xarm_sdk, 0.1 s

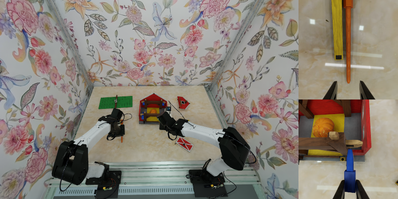R 311 -74 104, 64 7 -77, -1 -99 -10, 15. L 248 237 65, 20 -6 -98, 12 -99 8, 30. Camera -130 47 872, 65 -2 -76, -1 -100 1
right.set_servo_cartesian([310.6, -74.3, 103.9, -172.5, -39.5, -5.2])
right.set_gripper_position(143)
left.set_servo_cartesian([247.9, 236.9, 64.8, 175.1, -10.9, 7.9])
left.set_gripper_position(278)

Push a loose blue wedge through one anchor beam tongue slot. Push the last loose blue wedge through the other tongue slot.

right.set_servo_cartesian([318.2, -74.2, 104.5, -172.4, -39.5, -5.0])
right.set_gripper_position(0)
left.set_gripper_position(286)
